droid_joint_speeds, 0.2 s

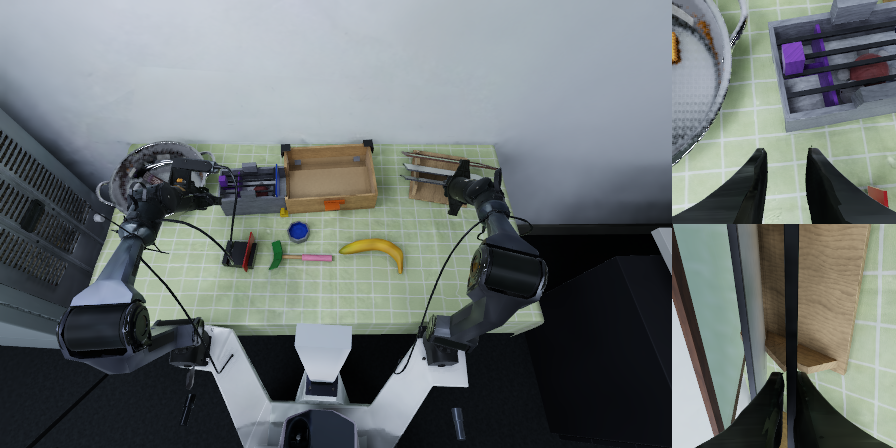R joints -15 90 -52 36 22 52, 397 -357 134, 64 5 -76, -76 14 -63, 4. L joints 4 73 -49 -14 38 18, 327 288 183, 56 -7 -83, -12 -99 0, 20. Camera -142 -29 938, 46 -2 -89, 0 -100 2

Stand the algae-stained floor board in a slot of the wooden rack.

[0.03, 0.01, 0.06, 0.09, -0.11, -0.11, 1.00, 0.00, 0.00, 0.00, 0.00, 0.00, 0.00, 0.80]
